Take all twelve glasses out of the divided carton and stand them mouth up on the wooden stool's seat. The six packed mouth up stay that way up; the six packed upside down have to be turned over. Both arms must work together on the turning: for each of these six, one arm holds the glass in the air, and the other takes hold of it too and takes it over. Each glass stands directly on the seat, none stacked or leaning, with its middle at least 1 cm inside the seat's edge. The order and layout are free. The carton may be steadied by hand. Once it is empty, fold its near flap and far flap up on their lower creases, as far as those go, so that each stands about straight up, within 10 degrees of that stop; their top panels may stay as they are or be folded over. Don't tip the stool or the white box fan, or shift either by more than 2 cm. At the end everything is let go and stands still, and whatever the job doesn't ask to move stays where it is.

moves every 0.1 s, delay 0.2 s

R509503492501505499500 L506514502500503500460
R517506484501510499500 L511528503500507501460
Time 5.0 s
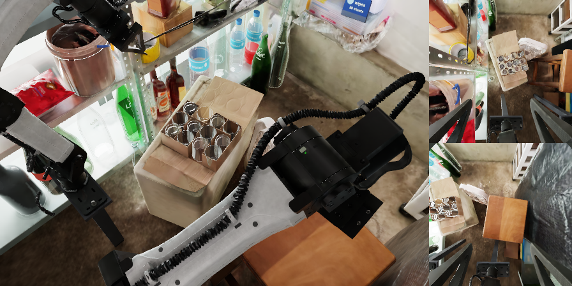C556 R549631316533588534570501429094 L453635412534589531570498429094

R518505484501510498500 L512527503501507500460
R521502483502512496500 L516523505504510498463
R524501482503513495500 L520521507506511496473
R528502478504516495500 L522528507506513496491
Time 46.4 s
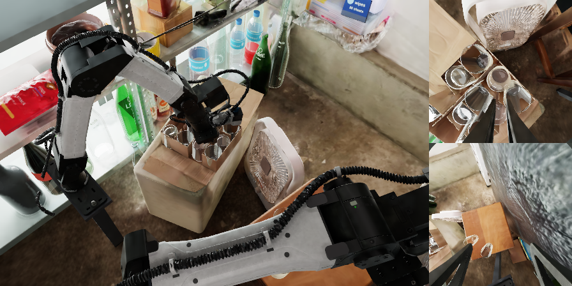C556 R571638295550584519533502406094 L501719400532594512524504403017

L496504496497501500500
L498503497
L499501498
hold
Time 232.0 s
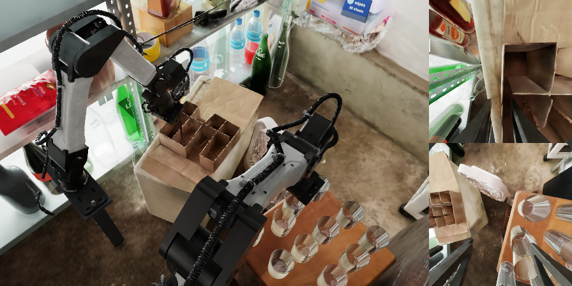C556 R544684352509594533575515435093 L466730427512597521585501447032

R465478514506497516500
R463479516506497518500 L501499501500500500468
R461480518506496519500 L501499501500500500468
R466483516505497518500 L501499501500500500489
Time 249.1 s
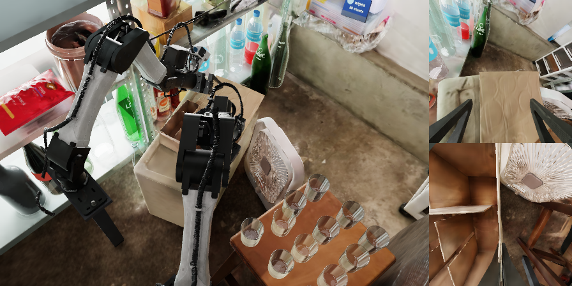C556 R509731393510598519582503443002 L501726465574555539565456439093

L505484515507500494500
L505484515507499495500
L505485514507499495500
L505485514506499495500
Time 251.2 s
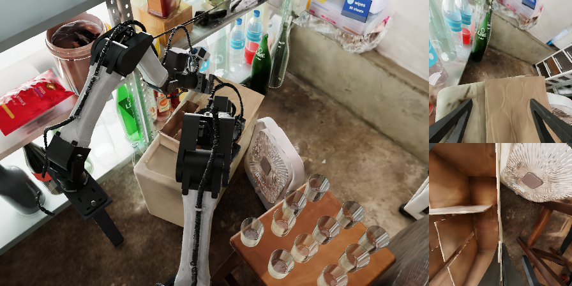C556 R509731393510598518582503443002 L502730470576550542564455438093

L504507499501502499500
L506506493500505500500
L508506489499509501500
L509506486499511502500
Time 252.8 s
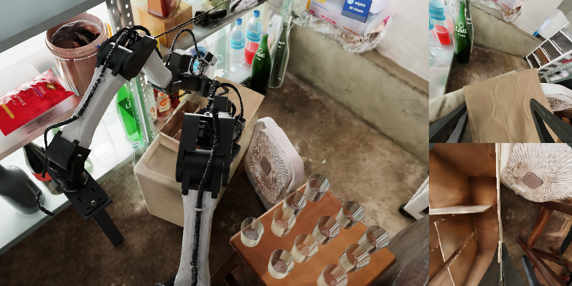C556 R509731393510598518582503443002 L508732466585546527549455425093

L500506494498501502500
L499505495
L499505496
L498505497
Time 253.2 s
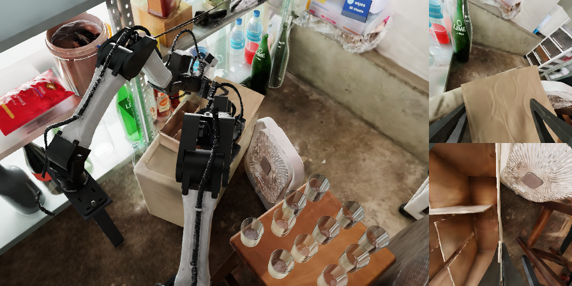C556 R509731393510598518582503443002 L508733466584547526548456424093

L498505497
L498505497
L498505497
L498505497
L498505497
L498504497
L498503498
L498503498
L498503498
L499503498
L498503498
L498503498
L498503498
L499503498
L499503498
L499503498
L498500497
L497497497
L497492496
L497487495
L498481496
L499475498
L500468499503500499500
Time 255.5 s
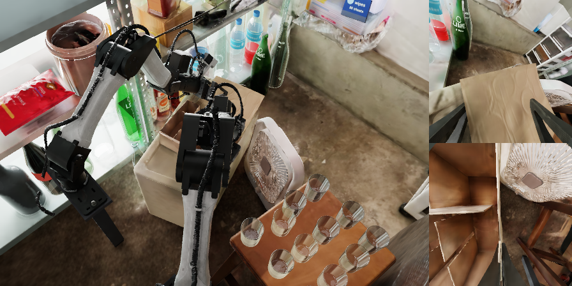C556 R509731393510598518582503443002 L506733464584549525549455425093

L501461501505501498500
L501453501507501497500
L503446503510501495500
L507446509513501493500
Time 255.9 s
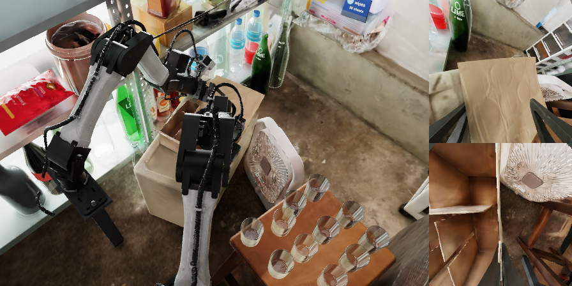C556 R509731393510598518582503443002 L503732459581555521552451430093

L512447517515501491500
L514451520516502491500
L515453521517502491500
L515452522517502491500
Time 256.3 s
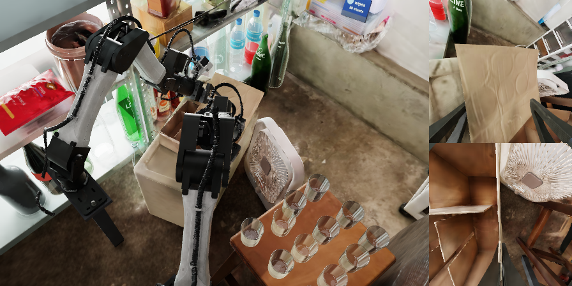C556 R509731393510598518582502443002 L501731455579559518553449433093

L516451523518502490500
L515453522517502490500
L514460519516502491500
L512471516514502493500
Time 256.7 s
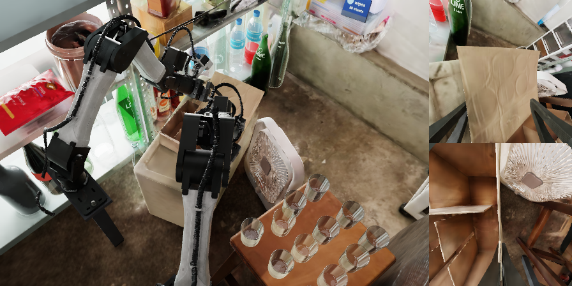C556 R509731393510598518582502443002 L501728456579558519553449432093

L509481513511501494500
L507487510509501496500
L506489508507501496500
L505493506505501497500
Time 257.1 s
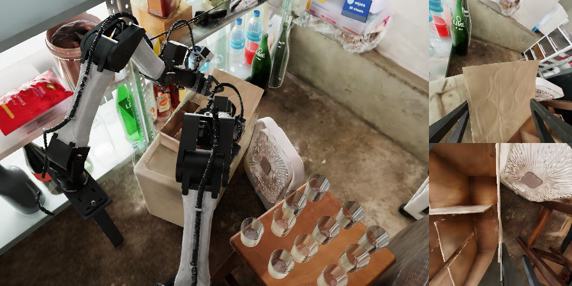C556 R509731393510598518582502443002 L503721459582553523551453428093

L503496503503500498500
hold
L500504499
L499505498
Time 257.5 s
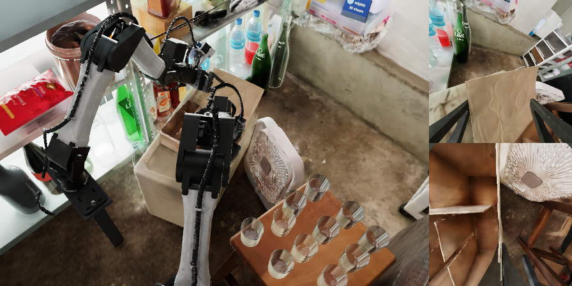C556 R509731393510598518582503442002 L505718461584548525548456424093

L499506497
L499505498
L499506498
L499505498
L499505498
L499505498
L495498491500502503500
L491490485501504505500
L487485478503505506500
L485478474504507507500
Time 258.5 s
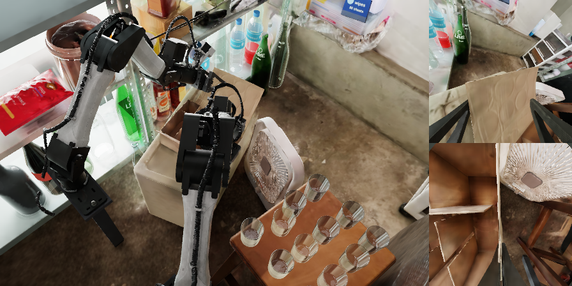C556 R509731393510598518582502443002 L505718461584548526548457424093

L484477473504507507500
L483480472504508508500
L481485470504508508500
L480488468504508508500
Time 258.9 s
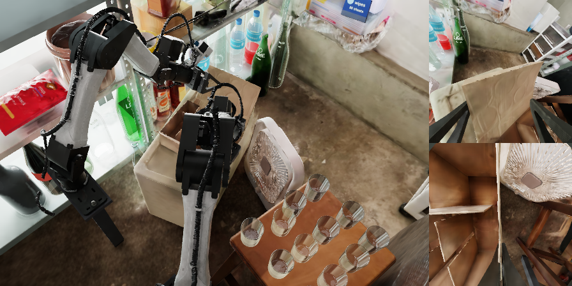C556 R509731393510598518582502443002 L501712455583551524546463419093

L479492468503508508500
L479495469503508508500
L480498471502507507500
L481500473502507507500
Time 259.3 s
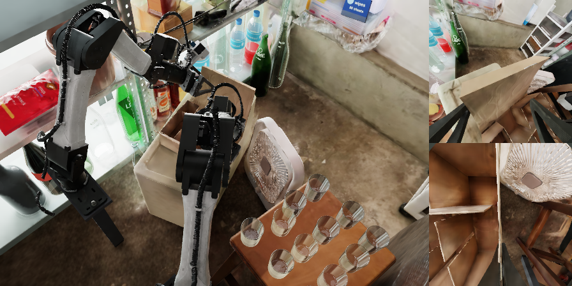C556 R509731393510598518582502443002 L496707447582554522542470414093

L484501478500505506500
L485502480499504505500
L486503482499504505500
L486503482499503505500
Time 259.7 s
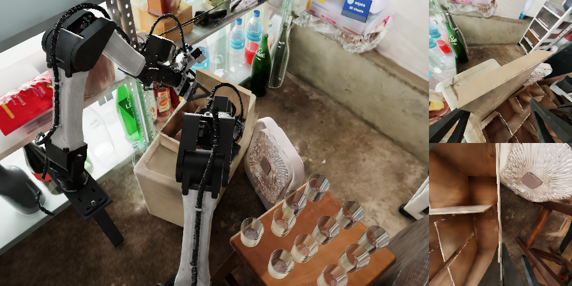C556 R509731393510598518582502443002 L493705442580556520538476411093

L487503483498503504500
L487503485498503504500
L488503485498502504500
L487502484497502504500
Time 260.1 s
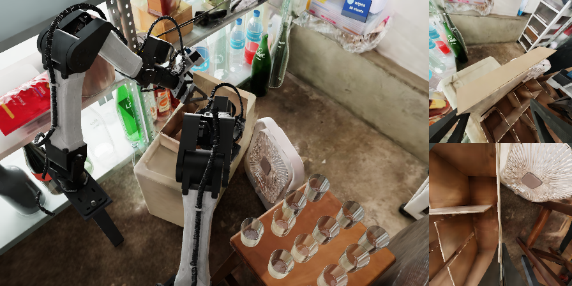C556 R509731393510598518582502443002 L491705439580557519536479409093

L488502486497501503500
L490502489497501503500
L491503491497501502500
L491502492497500502500
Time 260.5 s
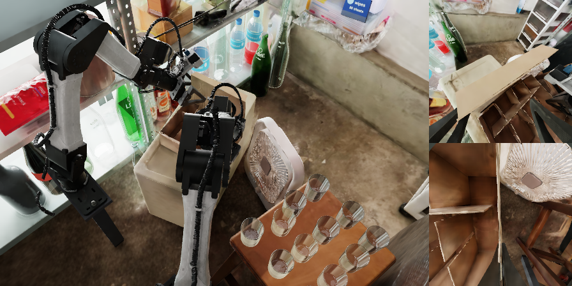C556 R509731393510598518582502443002 L490705437580558518535480409093

L491503491496500502500
L492503491496500502500
L493503491496501502500
L495503492496501502500
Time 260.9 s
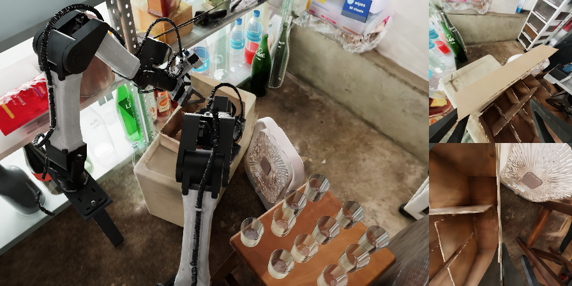C556 R509731393510598518582502443002 L490705437579558518535481408093

L496504494496500502500
L497504495497500501500
L498504496
L498504497
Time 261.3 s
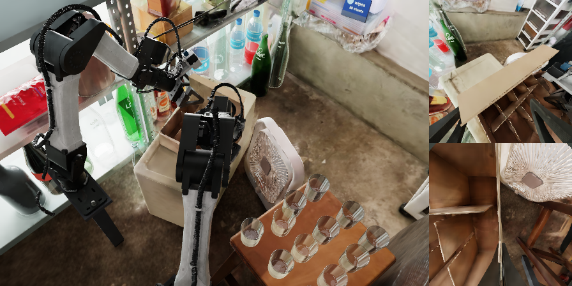C556 R509731393509598518582502443002 L489705435579559517535480408093

L499504497
L499504497
L499504498
L499503498
L499503498
L500503499
L500503499
L500502499
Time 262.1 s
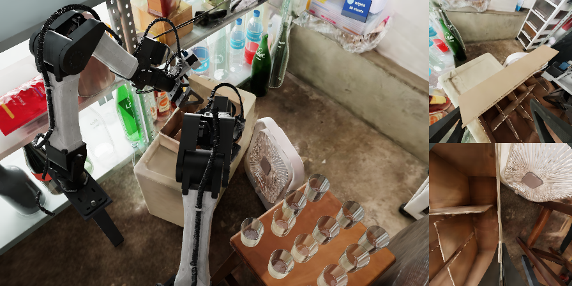C556 R509731393509598518582502444002 L488705435579559517535480408093

L500502499
L500502499
L500502499
L500502499
L500502499
L500502499
hold
L493501502
L487501504
L482499506
L480494508
L485482512504501499500
L490470516508502498500
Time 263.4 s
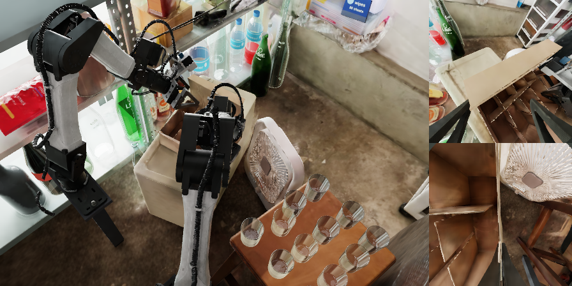C556 R509731393509598518582503443002 L484707434578562513536474411093

L498451518511502497500
L505435522513502496500
L510433523515506499500
L510439522515509502500
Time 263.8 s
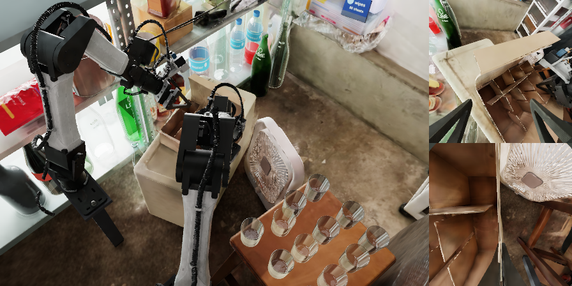C556 R509731393509598518582503442002 L479706432576564509537469413093

L508451516513511506500
L506459510511512508500
L507464507512513510500
L510467506514515511500
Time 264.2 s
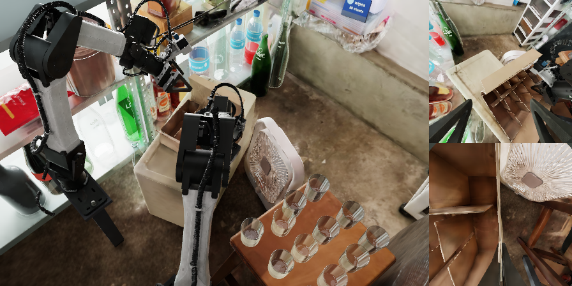C556 R509731393509598518582503442002 L481692436575565507532473409093

L512471506514515512500
L511475507514515513500
L509484507513516513500
L506493506512517513500
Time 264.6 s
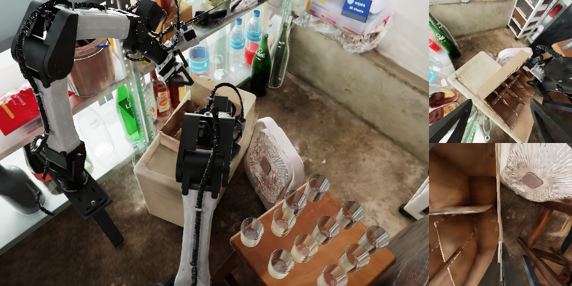C556 R509731393509598518582503443002 L484683434570571500520480404093

L503499506510513510500
L503498506510514510500
L505495507512516509500
L507493510512514507500
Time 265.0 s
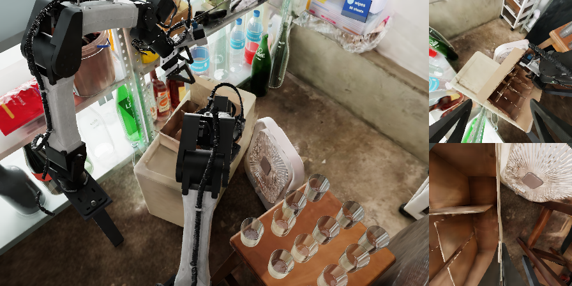C556 R509731393509598518582503443002 L485681433563577493508484402093

L505494510511510505500
L502496510509506503500
L502496513509503502500
L504496515509502501500
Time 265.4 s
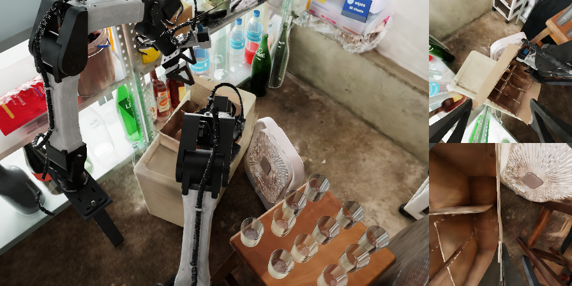C556 R509731393509598518582503443002 L486681431558581488498487401093

L505495516510502501500
L505495514508502500500
L504497510506501500500
L503499506504501500500
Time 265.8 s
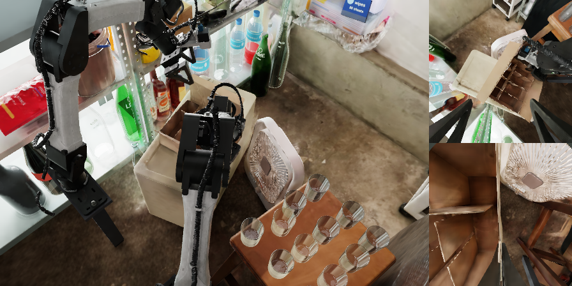C556 R509731393509598518582503443002 L486681433556582490496490401093

L502500503
L502499503
L502498503
L502498503
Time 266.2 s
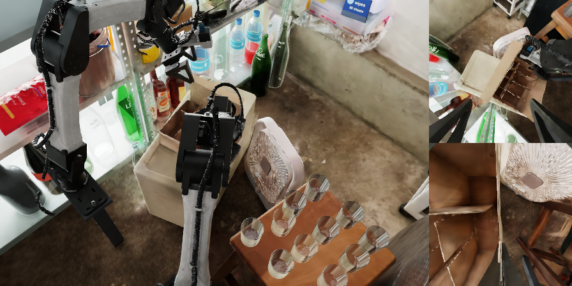C556 R509731393509598518582503443002 L486681434555583492495493400093

L502498502
L501499502
hold
hold
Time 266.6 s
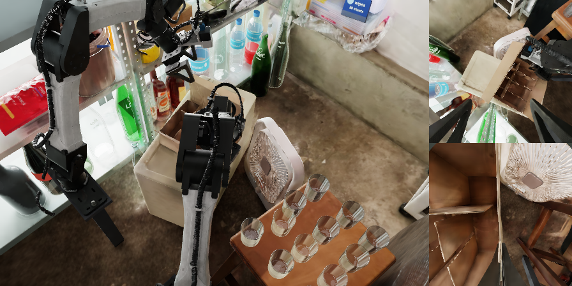C556 R509731393509598518582503443002 L486680434555583492495494400093

hold
hold
hold
R499500499500500500532
R500500500500500500532
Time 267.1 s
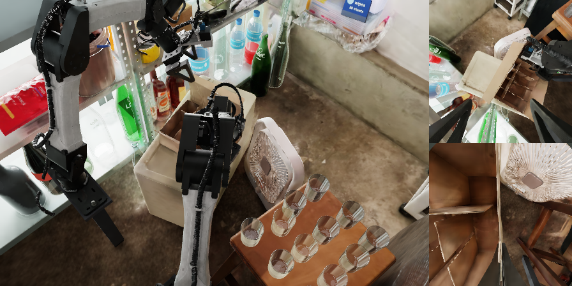C556 R509731393509598518582503443002 L487680435556583493495494400093

R500500500500500500520
hold
hold
hold
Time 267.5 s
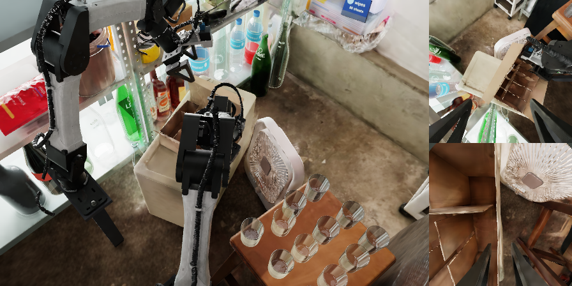C556 R509731393509598518582503443032 L487680435556583493495494400093

R496486494
R493471489
R489450480
R485434475
R486430467499501500528
R490435459497501501528
R495444450494502501515
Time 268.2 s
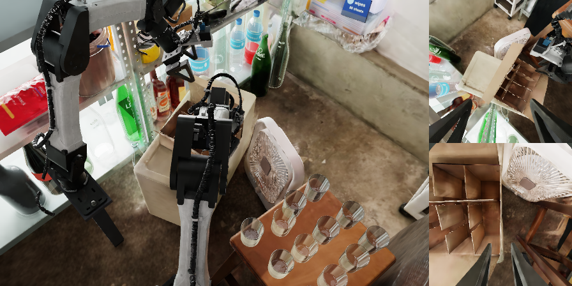C556 R506715391510597523583505444039 L487680435556583493495494400093

R499450446493502501500
R499458450492502501500
R499465456493502501500
R500483467493502501500
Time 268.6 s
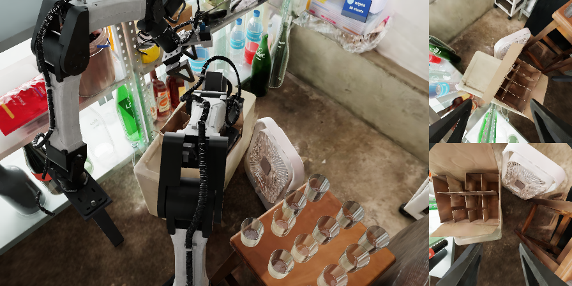C556 R504693381510596525583506445060 L487680435556583493495494400093

R501496476493502501500
R502505482493502501500
R502506486494501501500
R502505489496501500500
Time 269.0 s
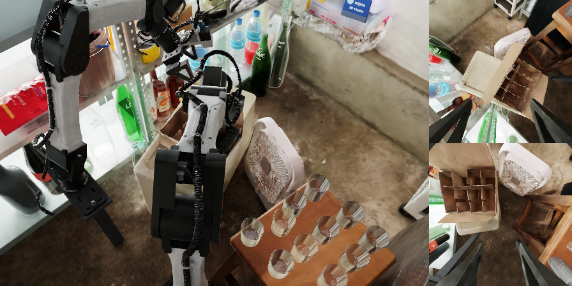C556 R504685375509597523583505445060 L487680435556583493495494400093

R502505490496501500500
R501505491497501500500
R501503493
R501501496
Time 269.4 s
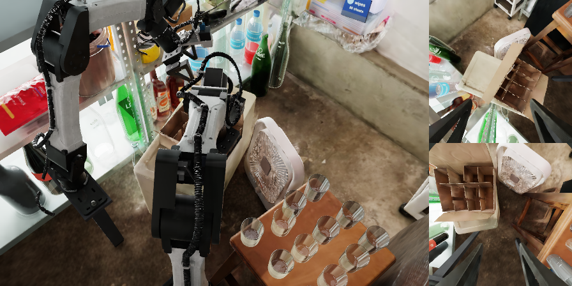C556 R504686373509597521583504444060 L487680435556583493495494400093

hold
R500498501
R500498501
R500498501
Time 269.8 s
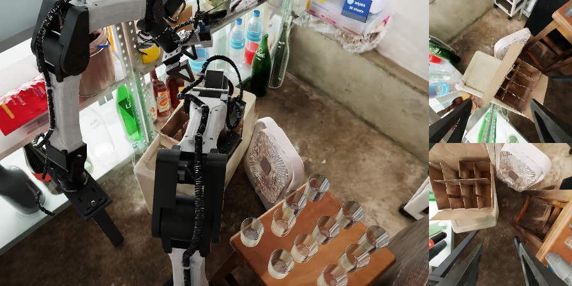C556 R504687372509598519583503444060 L487680435556583493495494400093

R500498501
hold
hold
hold
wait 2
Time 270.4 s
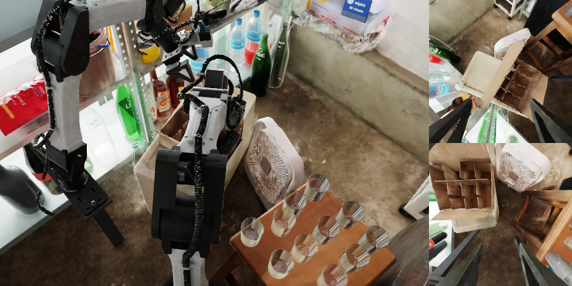C556 R504686372509598519583503444060 L487680435556583492495494400093

hold
hold
hold
hold
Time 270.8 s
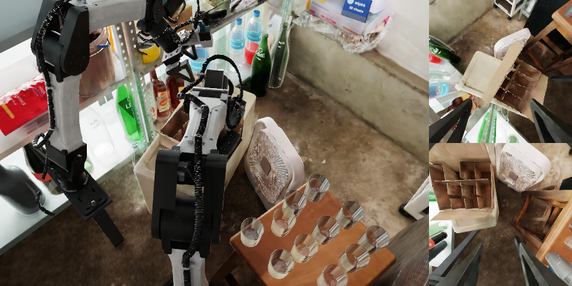C556 R504686372509598519583503444060 L487680435556583492495494400093

hold
hold
hold
hold
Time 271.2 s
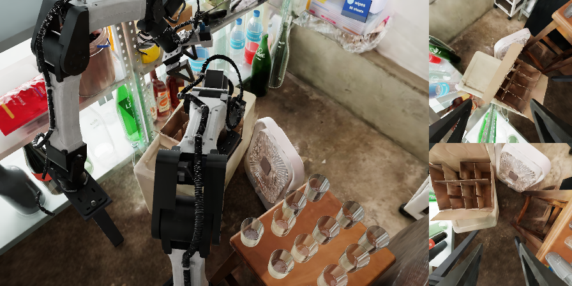C556 R504686372509598519583503444060 L487680435556583492495494400093

hold
hold
hold
hold
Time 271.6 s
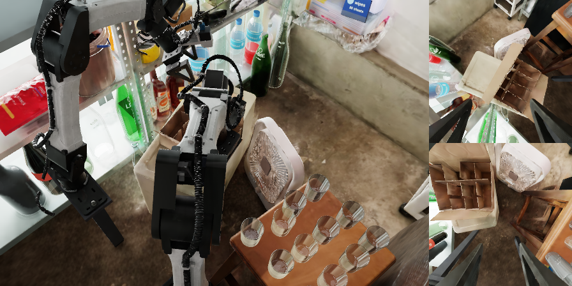C556 R504686372509598519583503444060 L487680435556583492495494400093

done
